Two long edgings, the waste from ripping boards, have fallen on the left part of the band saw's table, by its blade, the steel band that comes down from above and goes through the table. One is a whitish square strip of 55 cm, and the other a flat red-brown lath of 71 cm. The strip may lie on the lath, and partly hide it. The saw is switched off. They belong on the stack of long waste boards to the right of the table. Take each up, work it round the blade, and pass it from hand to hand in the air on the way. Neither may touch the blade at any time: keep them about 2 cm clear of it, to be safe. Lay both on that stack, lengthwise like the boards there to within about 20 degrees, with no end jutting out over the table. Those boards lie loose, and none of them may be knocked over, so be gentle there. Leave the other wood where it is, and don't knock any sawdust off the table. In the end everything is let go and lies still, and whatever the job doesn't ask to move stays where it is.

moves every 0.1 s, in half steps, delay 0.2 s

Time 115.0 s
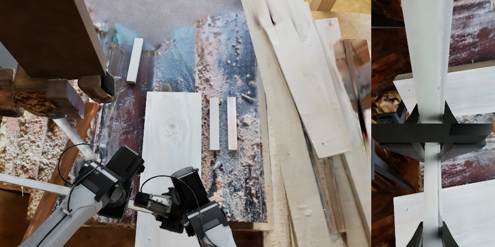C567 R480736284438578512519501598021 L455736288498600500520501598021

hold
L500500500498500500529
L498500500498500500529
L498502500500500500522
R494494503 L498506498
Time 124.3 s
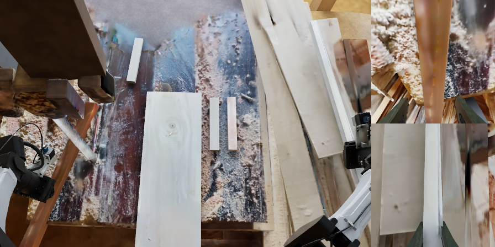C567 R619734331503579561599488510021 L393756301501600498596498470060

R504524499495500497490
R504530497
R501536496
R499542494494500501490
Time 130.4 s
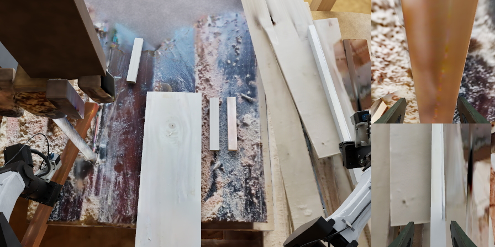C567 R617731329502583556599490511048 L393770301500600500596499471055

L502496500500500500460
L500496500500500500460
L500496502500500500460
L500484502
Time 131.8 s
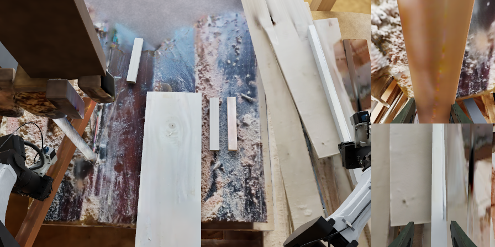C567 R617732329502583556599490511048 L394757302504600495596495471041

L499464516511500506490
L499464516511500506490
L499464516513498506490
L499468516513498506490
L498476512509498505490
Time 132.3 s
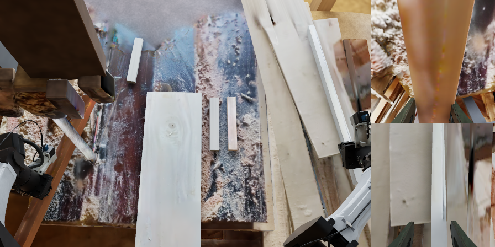C567 R617732329502583556599490511048 L394756302503600496596495471041

L497490509
hold
hold
hold
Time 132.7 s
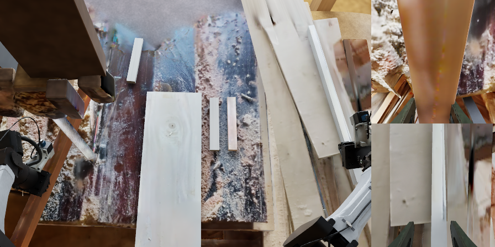C567 R617732329502583556599490511048 L393752304501600501596499472041

hold
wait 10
R500484500500500500529 L496492515502500500490
R500472500500500500529 L493482532504498497490
R491454497502496500514 L487470555508494497490
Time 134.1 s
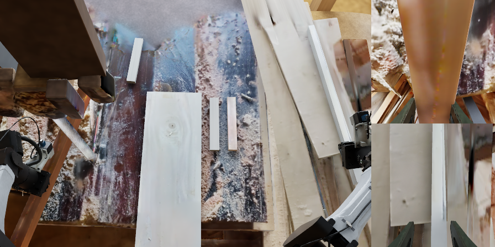C567 R617732329502583556599490511056 L393752304501600501596499472041

R488438498504494497500 L483466570512492496490
R468448493506488499500 L482466576512490496490
R454450491510482496500 L484468576511488494490
R439462484508478499500 L484472578511486492490
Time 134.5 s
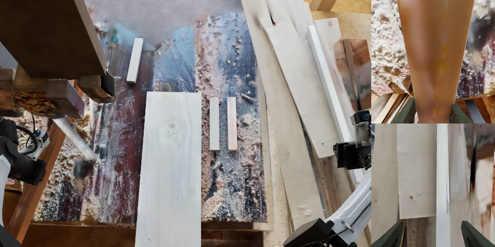C567 R615727327500584555599492512077 L391746313500600505596502473041

R428480481506476501500 L486474577511486492490
R428498481503474506500 L487476579513484492490
R428506483503474506500 L487478581513484492490
R428506483503474506500 L487478583513482492490
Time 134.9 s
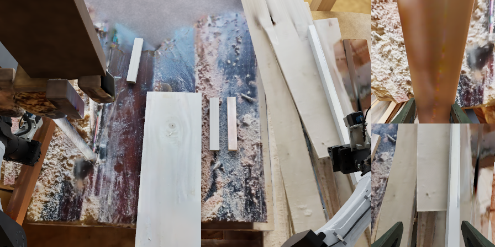C567 R606720323496582558597490520077 L387741326500599510598502478041

R426504482505474505500 L487480583513478492490
R428500481505474503500 L489482583513474492490
R428500481505474503500 L491482583513468492490
R428502483505474505500 L495484570511462490490
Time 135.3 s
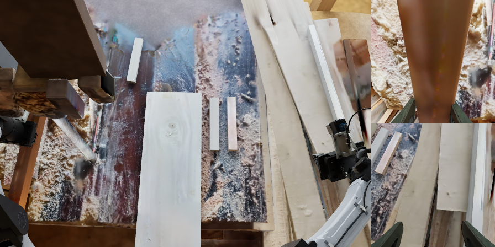C567 R595720319488581558595492531077 L384737339500599516599502487041

R428506481505474505500 L497486557511458490490
R428508479503474508500 L500488535509454490490
R428508479503476508500 L499490518507452493490
R426506480503476508500 L502492500503452493490
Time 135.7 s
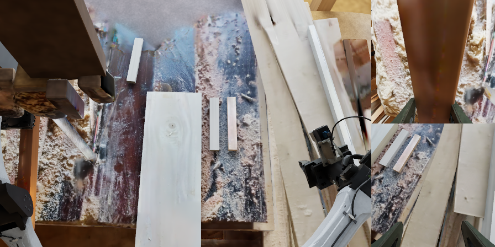C567 R584719316481579558591492541077 L382734349499598521600500505041

R425506478501476508500 L502492488503452493490
R425506478501474508500 L504492473501452494490
R427508477501474508500 L507484456501450496490
R427510477501476508500 L511462443506450497490
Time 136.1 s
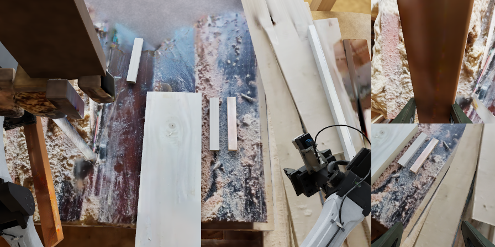C567 R573719312473578556586493551077 L383736350498598520596497527041

R427510477501476508500 L512444439510450498490
R427508477501476508500 L515440431510450496490
R427508477501476508500 L516450424508452497490
R427508477501476508500 L519462418505454495490
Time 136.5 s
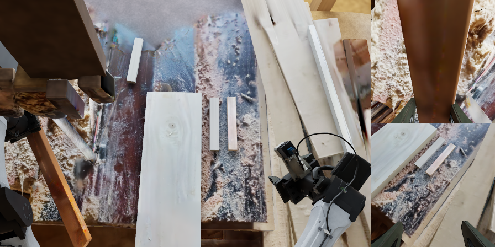C567 R562719308465577554579493561077 L385736341496599516587496549041

R427508477499476508500 L523468415503456493490
R429508475499478508500 L527470417503458493490
R429508475499478508500 L529472418505460493490
R429508475498478511500 L533474418503462493490
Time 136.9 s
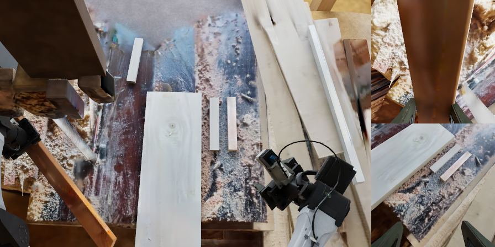C567 R551719304458576550571493570077 L388732328496599513574494567041

R429508475498478511500 L535478419503464493490
R429510475498478511500 L542482422503464493490
R429508475498478511500 L546488420501466492490
R429508475496478511500 L552490423501466492490
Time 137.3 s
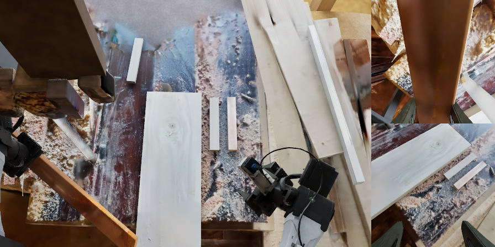C567 R540719300452574546563493577077 L394729315496599513561492579041

R429508475495480509500 L556494424499468492490
R431508475495480509500 L564498431499468492490
R431508473494482511500 L567504436497468492490
R431508475492482511500 L570508444497468492490
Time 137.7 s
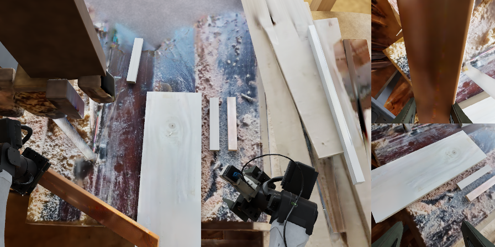C567 R529719296445573541553493584077 L402727304497599512550491586041

R431510475492484511500 L571512450497468494490
R431510477492484511500 L573514453495470495490
R433508477490486512500 L574516457493470495490
R433510477489486510500 L573518464493472497490
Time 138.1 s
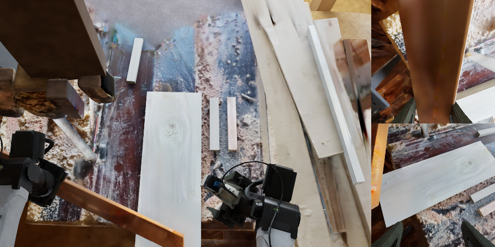C567 R516720291439572533541493591077 L417728296499599510539491592041

R434510478489486510500 L572520468493472497490
R433512477487486510500 L572522470494474499490
R434514478487488510500 L571522474492476499490
R432518479485488509500 L571526476490478500490
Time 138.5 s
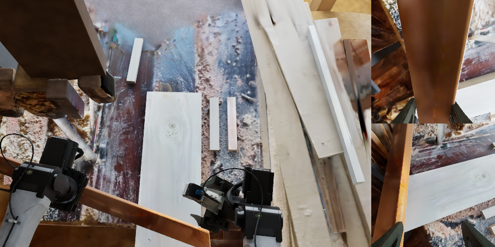C567 R506720288434570528532493594077 L429730293500600508533493594041

R434520478485490509500 L572530480488478500490
R434524480485492507500 L575532486488480500490
R437530484485494505500 L577528489489482498490
R443536489484498503500 L572522496491486497490
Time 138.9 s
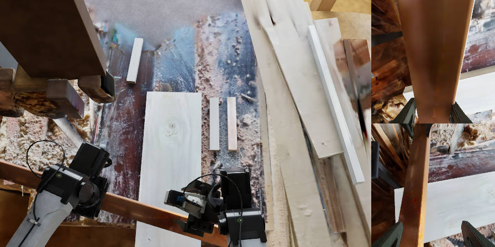C567 R495721285429568521522493597077 L442732289500600503527497596041

R452544494482502499500 L569514501495488495490
R458552501481504497500 L545508503497488494490
R463558506483506497500 L525504504497490494490
R477556506481508495500 L511500504499492494490
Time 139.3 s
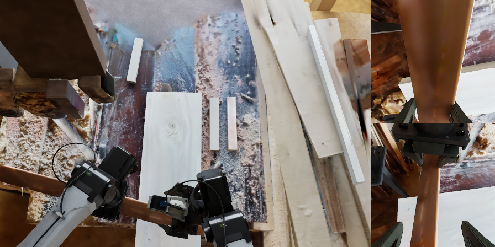C567 R484723283426565517517493598077 L453736287498600499524501597041

R480554503481508493500 L509500505499496496490
R481548505483506495500 L507502505
R481548505485506494500 L507502505
R485548505485506492500 L507502503
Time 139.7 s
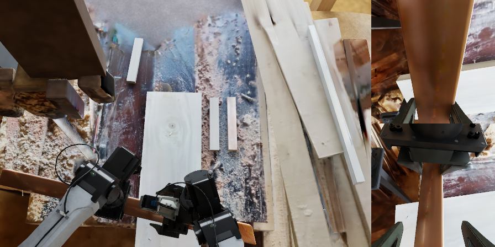C567 R479728284426565517517494598077 L454736287499600499521501598041

R490542504485506492500 L505502503
R492542503485506492500
R490540504487504494500
R488542504487504494500
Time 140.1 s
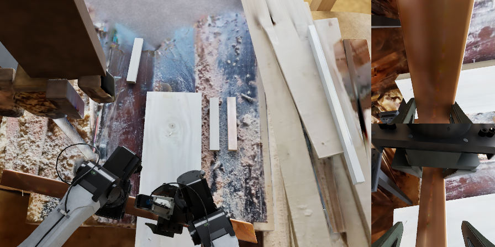C567 R476730285426565517518496598077 L455736288500600499521501598041

R488542504487504494500
R494540501487504494500
R498534500487504494500
R500532500489504494500
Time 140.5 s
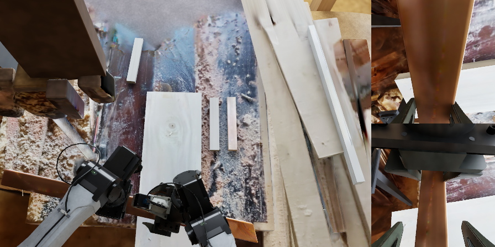C567 R475732285426565516518496598077 L455736288500600499521501598041

R500530500489504494500
R500530500489502494500
R500528502489502494500
R500522500491502495500
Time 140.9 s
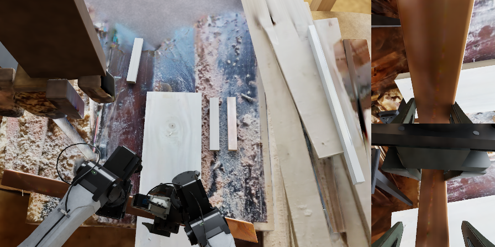C567 R474733285426565516519497598077 L455736288500600499521501598041

R500512500495502497500
R500506500
R500504500
hold
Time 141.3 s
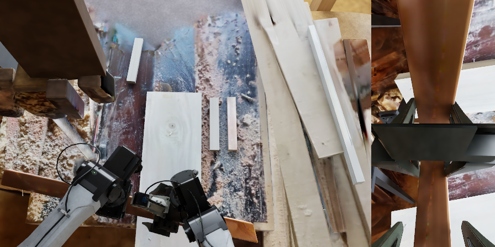C567 R474736285428567515520500598077 L455736288500600499521501598041

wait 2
R500506498
R499512496
R499510496
R500506498
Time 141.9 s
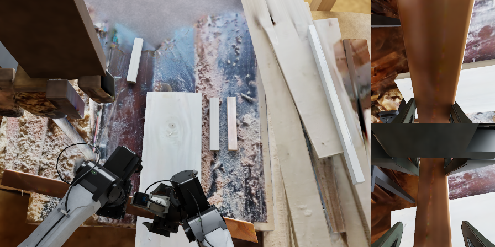C567 R474737285428568514520500598077 L455736288500600499521501598041

R498504502
R500502502502500500460
R500500500500500500460
R500500502500500500460
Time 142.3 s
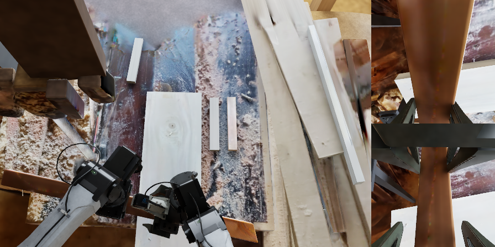C567 R474738285428568514520501598067 L455736288500600499521501598041

R498500500500500500460
R498498500500500502460
R500498500500500502460
R500500500
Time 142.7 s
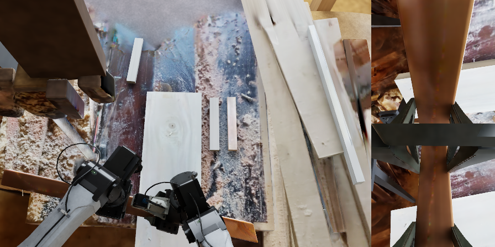C567 R474738285428568514520501598041 L455736288500600499521501598041

hold
hold
hold
hold
L500498498500500500529
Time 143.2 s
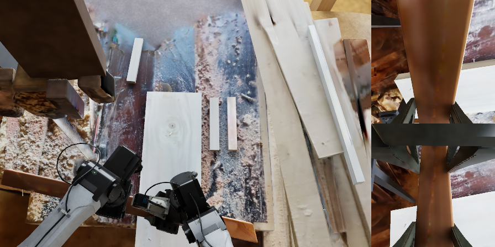C567 R474738285428568514520501598041 L455736288500600499521501598041

L500498498500500500529
L500500498500498500524
R493480505505498503490 L495506495
R489472506507496507490 L493506495
R489472506505496507490 L493506495
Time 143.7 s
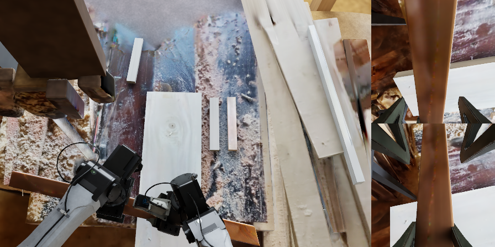C567 R476742284431571513521503598041 L456735289501600499521500598068

R489472506505496507490 L495492495
R489472506505496507490 L495478495
R511474502505496505490 L497452496
R532480495505498503490 L501432504
R557484487504496499490 L503430508506500497500
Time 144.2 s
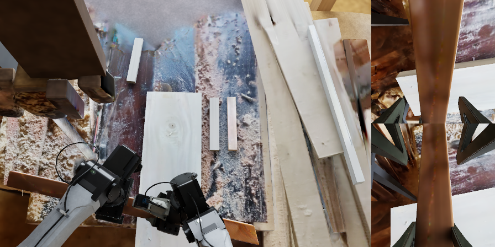C567 R475740284429570512520503598041 L455732287500600498520502598068

R570484482508496499490 L501440508
R575486477508492497490 L501458504
R573482478510490496490 L501472504
R571482478509488494490 L501490504
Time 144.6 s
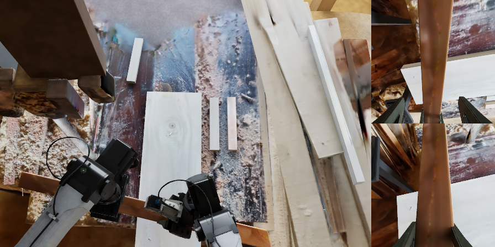C567 R485739281431572512523506597041 L455722288502600500520499598068

R570478482513486496490 L501498504
R570476484513486496490 L501504504
R570478482513484496490 L501504504
R570480484511484494490 L500504502
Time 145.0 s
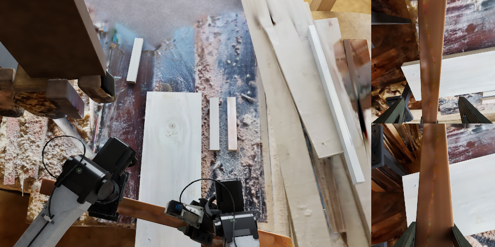C567 R499737277435575510524508597041 L456719288503600501520498598068

R573482486511486494490 L500504502
R575488488509486492490 L500504502
R579496487505488491490
R581498489502490489490
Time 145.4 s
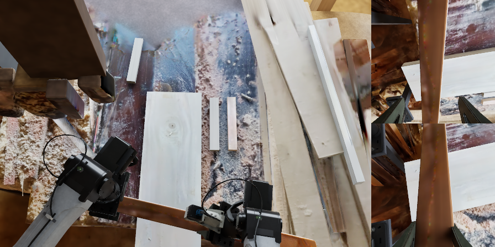C567 R512732274437577512523505597041 L456720288502600500520499598068

R582498491500492490490
R580498495499494492490
R580500495497496494490
R579500501495500495490
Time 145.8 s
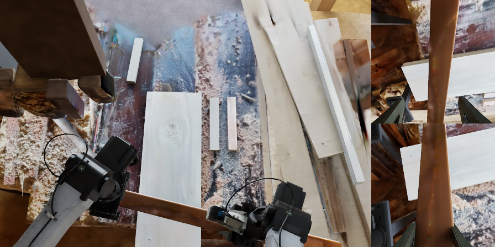C567 R526730274442580514525501597041 L456720288502600500520500598068

R576500506493504497490
R571498513494508501490
R568500517492512503490
R563498524493516505490
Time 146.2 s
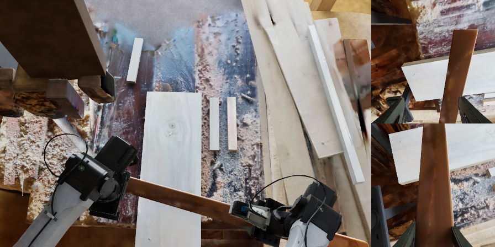C567 R540727278446582519530497595041 L456720288502600500520500598068

R558498531493520509490
R553498538494524511490
R548500545494528515490
R545498553497530517490
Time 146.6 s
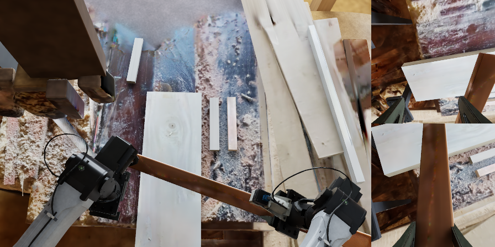C567 R553725284450583525538494592041 L456720288502600500520500598068

R542498558497534519490
R539498563499536518490
R537498565499538520490
R533500565498538523490
